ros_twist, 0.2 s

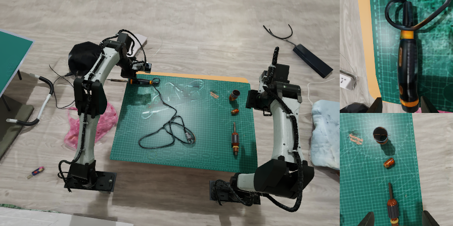R 316 -350 216, 39 -5 -92, -13 -99 0, 54. L 522 185 76, 19 -26 -95, -98 1 -20, 43. Camera -133 -30 942, 46 2 -89, 8 -100 2

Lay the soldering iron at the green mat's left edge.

right_twist: {linear: {x: 0.000, y: 0.000, z: 0.000}, angular: {x: 0.00, y: 0.00, z: 0.00}}
right_gripper: {position: 0.054}
left_twist: {linear: {x: -0.104, y: 0.020, z: 0.147}, angular: {x: 0.00, y: -0.05, z: -0.01}}
left_gripper: {position: 0.044}
